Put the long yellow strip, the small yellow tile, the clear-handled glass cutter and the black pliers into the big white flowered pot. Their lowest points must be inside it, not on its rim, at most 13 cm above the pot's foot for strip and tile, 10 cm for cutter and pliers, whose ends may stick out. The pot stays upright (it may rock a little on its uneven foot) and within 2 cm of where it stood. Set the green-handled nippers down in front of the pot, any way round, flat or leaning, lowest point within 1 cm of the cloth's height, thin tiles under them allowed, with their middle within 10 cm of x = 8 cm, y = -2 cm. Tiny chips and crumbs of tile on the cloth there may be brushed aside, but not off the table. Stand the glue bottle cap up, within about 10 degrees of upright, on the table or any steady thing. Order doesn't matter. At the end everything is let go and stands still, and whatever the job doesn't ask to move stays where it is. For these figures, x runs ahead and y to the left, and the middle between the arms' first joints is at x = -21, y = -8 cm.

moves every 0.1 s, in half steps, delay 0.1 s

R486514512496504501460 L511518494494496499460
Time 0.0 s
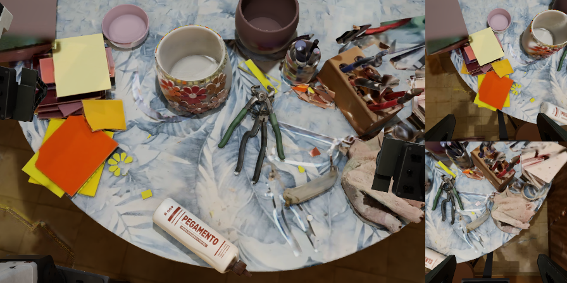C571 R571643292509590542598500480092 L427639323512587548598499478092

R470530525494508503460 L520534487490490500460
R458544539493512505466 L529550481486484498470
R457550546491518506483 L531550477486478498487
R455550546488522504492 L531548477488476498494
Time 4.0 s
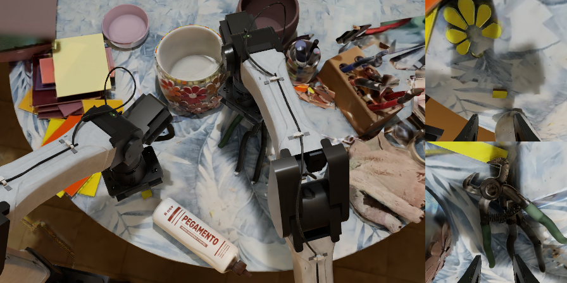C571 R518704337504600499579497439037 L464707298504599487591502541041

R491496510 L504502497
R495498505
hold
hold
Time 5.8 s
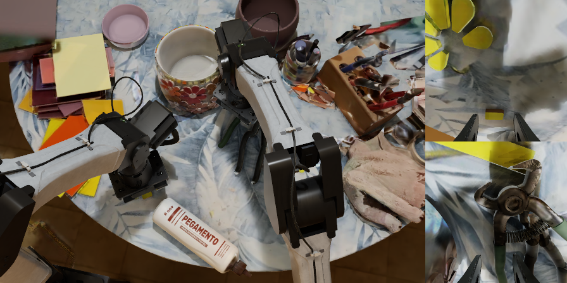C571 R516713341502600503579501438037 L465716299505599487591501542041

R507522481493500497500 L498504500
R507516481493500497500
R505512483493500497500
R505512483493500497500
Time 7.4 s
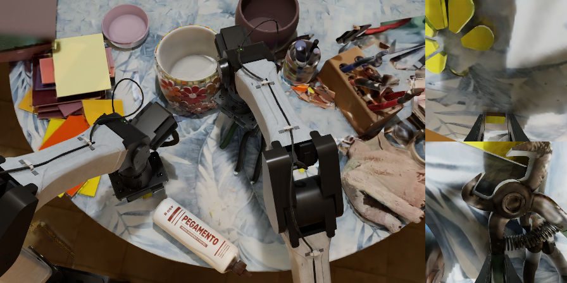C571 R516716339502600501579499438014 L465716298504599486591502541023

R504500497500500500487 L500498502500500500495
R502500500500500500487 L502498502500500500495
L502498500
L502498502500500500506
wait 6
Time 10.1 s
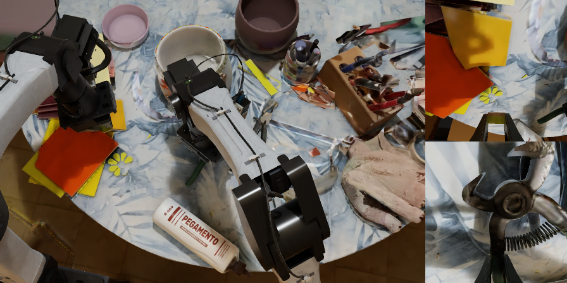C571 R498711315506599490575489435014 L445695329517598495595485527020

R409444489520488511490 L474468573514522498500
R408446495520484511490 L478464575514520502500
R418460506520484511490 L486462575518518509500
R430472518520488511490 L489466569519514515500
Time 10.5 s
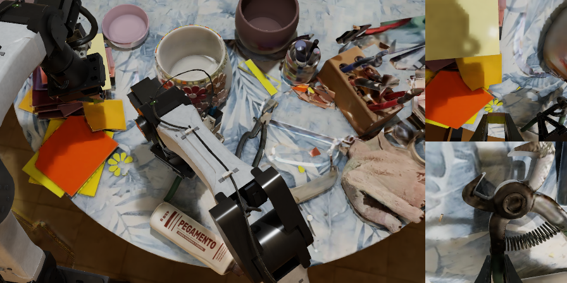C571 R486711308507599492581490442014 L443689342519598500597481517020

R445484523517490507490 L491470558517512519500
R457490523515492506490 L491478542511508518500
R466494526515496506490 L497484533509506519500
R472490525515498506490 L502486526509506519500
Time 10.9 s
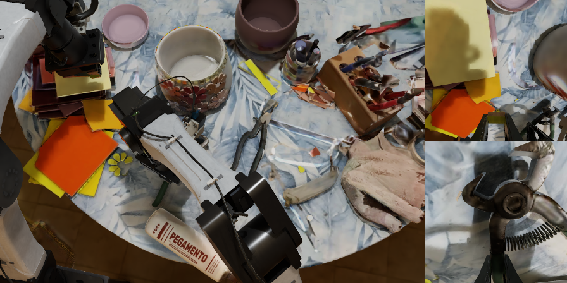C571 R480713308506600495584492446014 L442684352513599508598486511020

R479490522513498504490 L504488522507504519500
R485494519509498505490 L503490518507502517500
R486496514509498503490 L501492516507500515500
R488498512507500503490 L498494514505500515500
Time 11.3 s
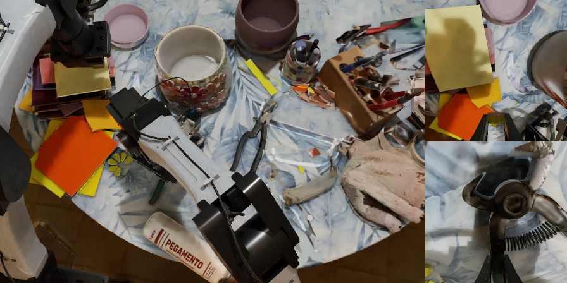C571 R478715309505600498584495447014 L444681356507599512599492507020

R488496512507500503490 L498492514504498513500
R486496512507498503490 L498494514504498513500
R486492512509498503490 L498496511504498512500
R486492512509498503490 L497498507504498510500
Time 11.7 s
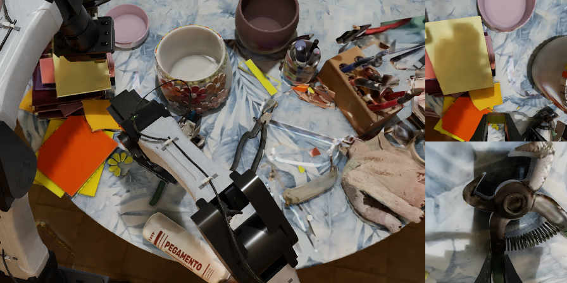C571 R478716309505600497584494447014 L444680358503599515600496506020

R488492512507498503490 L494500503501496508500
R488490512507498503490 L494500501501496506500
R486490514507500503490 L496500501501496504500
R488490512507500503490
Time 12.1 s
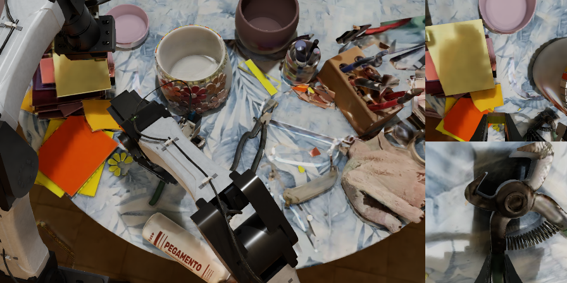C571 R478717309505600498585495447014 L444680358501599516600498506020

R490490512507500503490
R492490512507500503490
R495490509
R497490509
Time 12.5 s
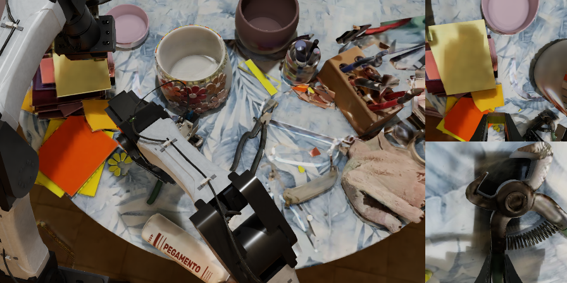C571 R477717309504600499585496447014 L444680358500599516600499507020

R497490507
R497490507
R497490505
R497492505
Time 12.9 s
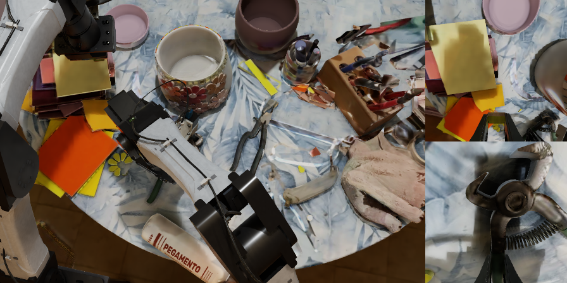C571 R477717310504600500585497447014 L444680358499599516600499507020

R496492503
R498494500
R500496498
hold
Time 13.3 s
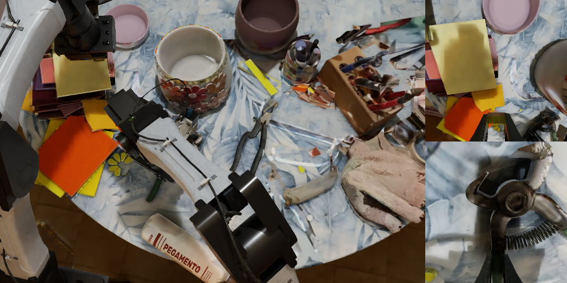C571 R477716311504600501585497447014 L444680358499599516600499507020

R500496498
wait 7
R500496500500500500540
R500496500500500500540
R500496500500500500540
R500498500500500500533
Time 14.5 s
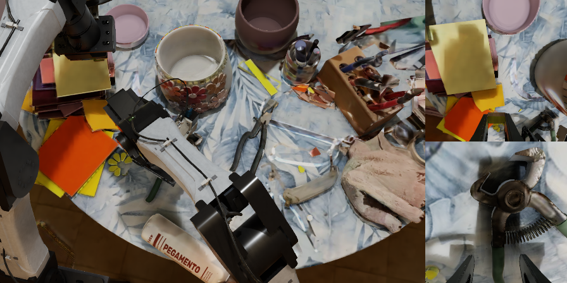C571 R477715311503600501585498447056 L444680358499599516600499507020

R500480500500500500524
R500458500500500500508
R501434496502494502500
R501420492505488503500
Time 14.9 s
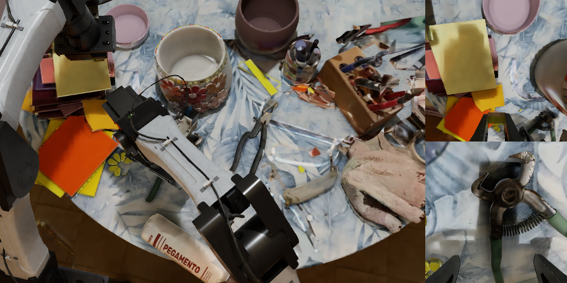C571 R477711310504600501585497447084 L444680358499599516600499507020

R501438492504488501500
R503460479506472501500 L518500499503502495500
R510482462508458501500 L536498498509502492500
R519496444508450497500 L564498495516504485500
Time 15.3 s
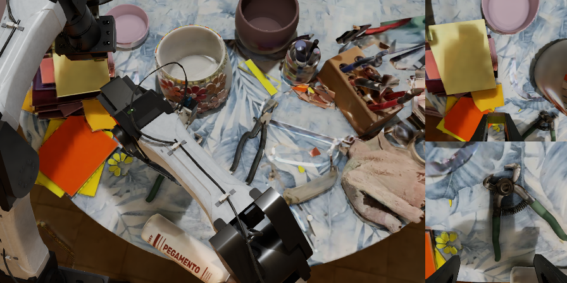C571 R477700309500600506588503452084 L445680359500599517600499507020

R521500444507446495500 L579496485517504479500
R519510456505458493500 L561484480513502480500
R519514458505456491500 L564470481515500479500
R521516456505454491500 L571470486518500477500
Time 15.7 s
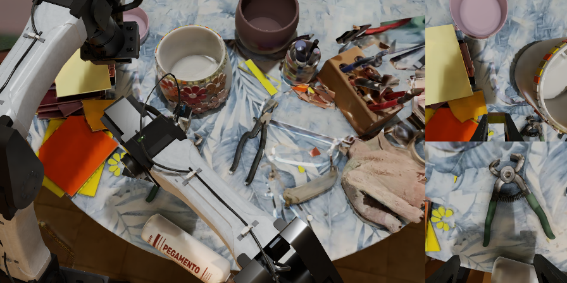C571 R479696302496599512596507472084 L456682359507597524600492502020

R520516460503460491500 L561478486515500481500
R518512461505458493500 L566480483509500482500
R519514458507454495500 L569480489511500482500
R518516461505460493500 L560480492509500482500
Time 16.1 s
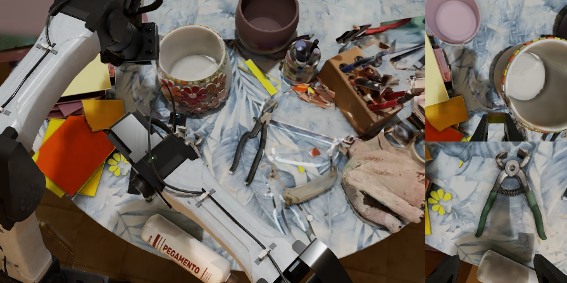C571 R481694297492598516599509491084 L468681360515594531599484499020

R517514459505458491500 L562482494504500487500
R517516457505454493500 L565484503498500490500
R517520459503460491500 L559484511501500492500
R517514457505456493500 L562500520493502495500
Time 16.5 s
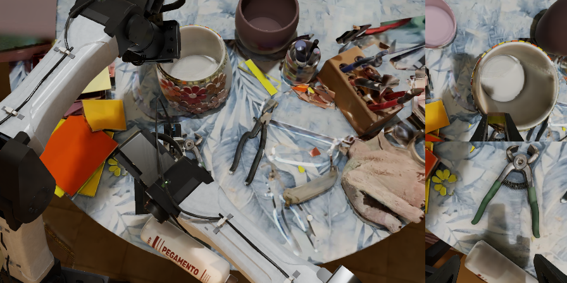C571 R483693292489597520599510510084 L479678360521592534598479496020

R516516453507452493500 L563510526484502501500
R515518459503460493500 L551508526488502500500
R514516459503458493500 L543526525491502497500
R514518453505452493500 L534534523491500497500
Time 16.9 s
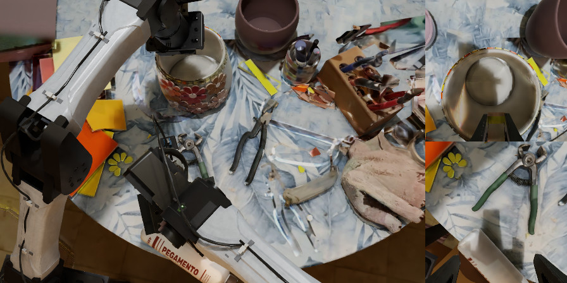C571 R485690287484596524596509528084 L488680364520594527598481496020

R516518440505444493500 L524544522491500497500
R516514439507440495500 L517558515489498498500
R516516439508440497500 L510560511489498498500
R516518437507438495500 L508554513493498497500
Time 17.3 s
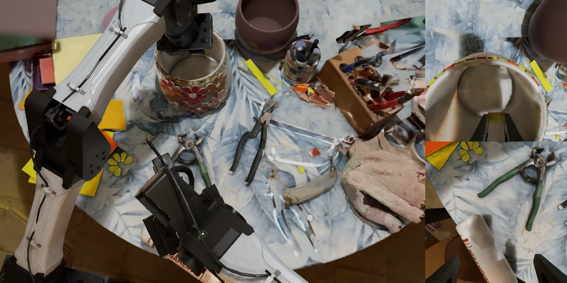C571 R488688281478594527587506550084 L491688367519596521598482496020

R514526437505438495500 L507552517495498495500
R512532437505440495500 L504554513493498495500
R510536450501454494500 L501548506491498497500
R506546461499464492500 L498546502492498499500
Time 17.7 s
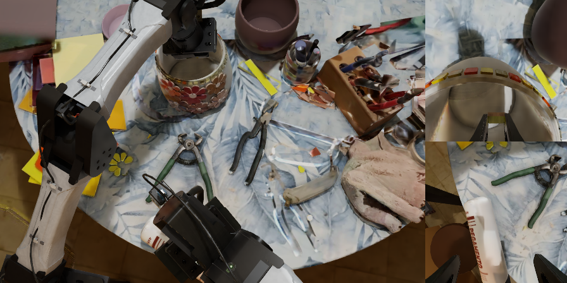C571 R491687274470591527571502571084 L493695369520596520598480496020

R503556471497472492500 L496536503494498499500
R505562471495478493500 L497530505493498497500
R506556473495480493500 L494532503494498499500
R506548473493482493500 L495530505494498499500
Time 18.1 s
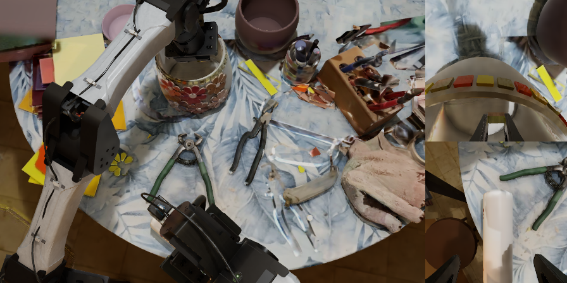C571 R491691271468591527563500578084 L493699369520596518598481496020

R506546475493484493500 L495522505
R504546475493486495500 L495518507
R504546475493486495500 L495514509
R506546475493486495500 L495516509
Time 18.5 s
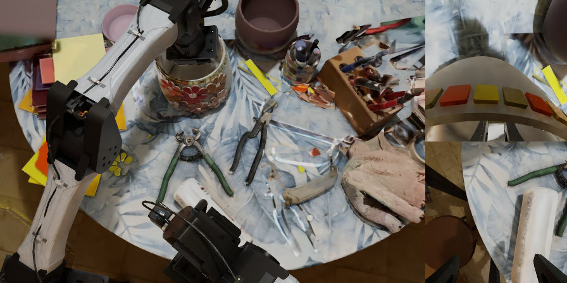C571 R492694270467591526560499580084 L494702369519597517598481497020

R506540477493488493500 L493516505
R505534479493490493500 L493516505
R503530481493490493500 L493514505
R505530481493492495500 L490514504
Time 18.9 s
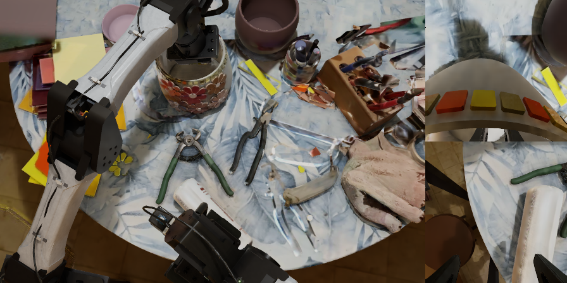C571 R492696270466591526558499581084 L494702369520597517598481496020

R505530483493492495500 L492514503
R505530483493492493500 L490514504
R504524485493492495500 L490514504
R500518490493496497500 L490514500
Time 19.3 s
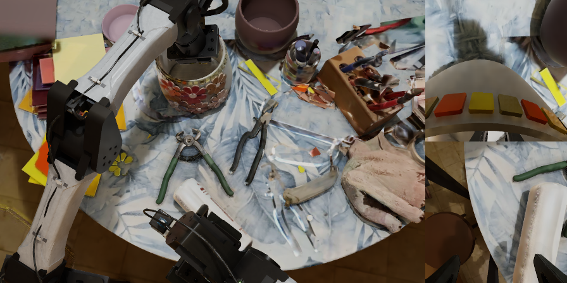C571 R492697268467591524557499582084 L494702370520596517598480497020

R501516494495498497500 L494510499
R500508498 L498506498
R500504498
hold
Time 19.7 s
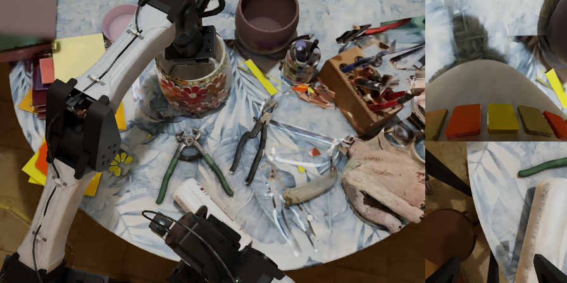C571 R492699267467592522555500583084 L493704370520597516598480498020

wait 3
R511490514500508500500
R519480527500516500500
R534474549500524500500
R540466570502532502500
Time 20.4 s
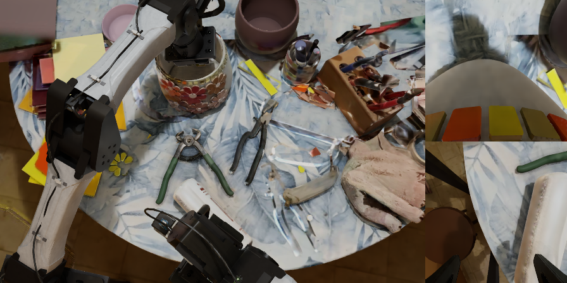C571 R495700268470593521558500582084 L493704370520597516598480498020

R527462564505526505500
R522484561505522503500
R526506561503520504500
R518504550505514503500
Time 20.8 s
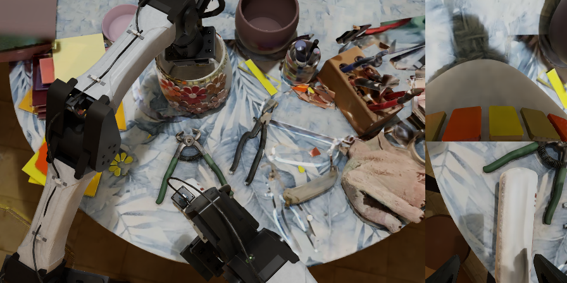C571 R500699277473593526570500572084 L493704370520597516598480498020

R512520526502506502500
R506532509
R508546501
R510532498
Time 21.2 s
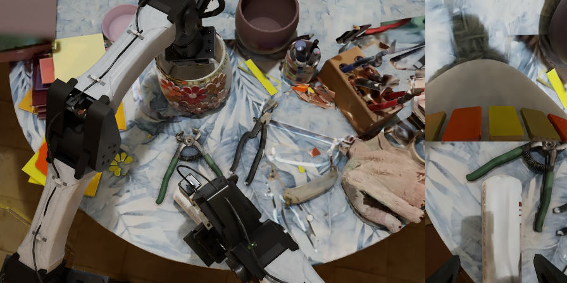C571 R501703282473592529572500569084 L493704370520597516598480498020

R508524501
R505520505
R507522503
R509522503
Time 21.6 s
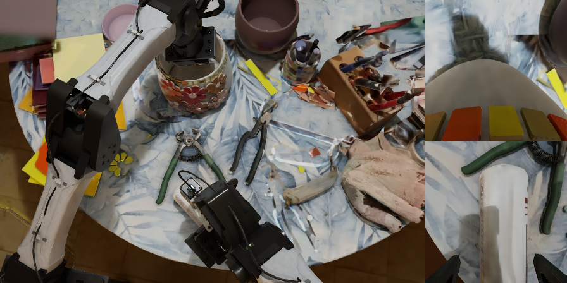C571 R501708281473592528572500569084 L493704370520597516598480498020

R507518503
R507518503
R507518503
R507514503
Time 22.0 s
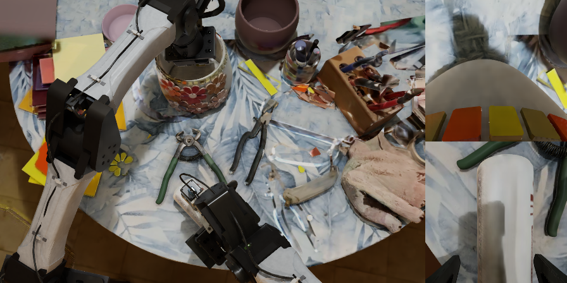C571 R502711281473592528572500569084 L493704370520597516598480498020

R507508503
R507502505
R505500505
R505500505
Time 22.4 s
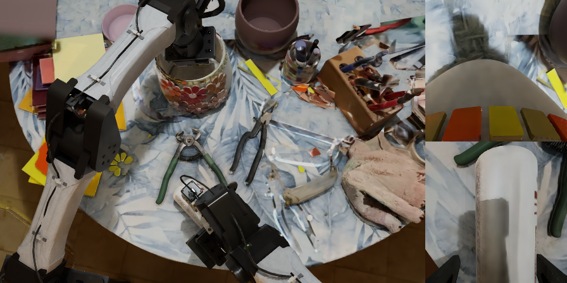C571 R502712281473592528572500569084 L493704370520597516598480498020

R505500503
hold
hold
hold
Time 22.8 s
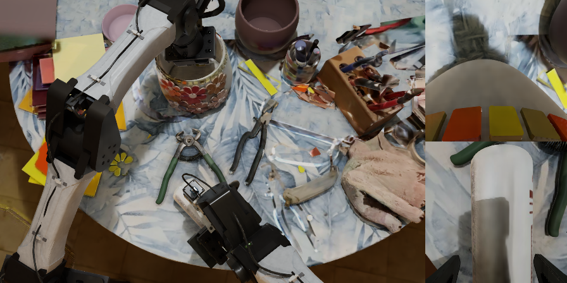C571 R502712281474592528573500569084 L493704370520597516598480498020

hold
R500500500500502500460
R500500500500500500460
R500500500500500500460
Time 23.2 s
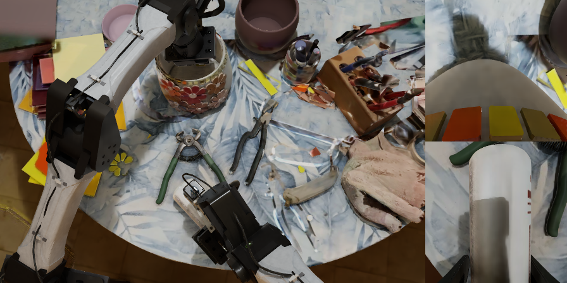C571 R503712281474592528573500569060 L493704370520597516598480498020

R498500498500500500460
R498500498500500500460
R498500500500500500460
hold
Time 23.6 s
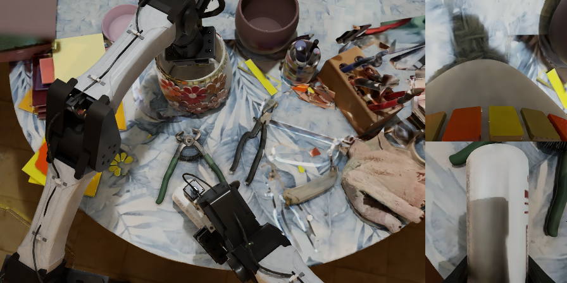C571 R503712281474592528573500569057 L493704370520597516598480498020

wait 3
R500476500 L500498500500500498514
R500454500 L500498500500500498513
R497422505 L500496500500500500507
R492400512507500505490 L500494500
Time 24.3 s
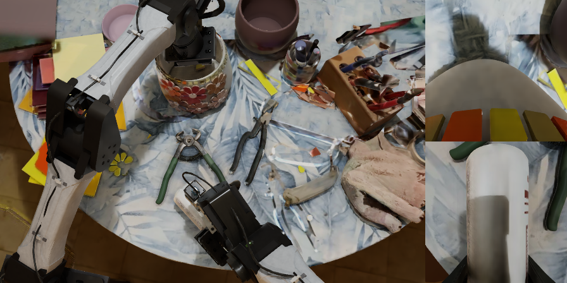C571 R504711279477594524573500569057 L493705370520597515598480498032

R482392525514500510490 L500494502
R475388533519490503490 L502480498
R476396528518480489490 L501468496504500499500
R478420524520470476490 L501454496506500499500
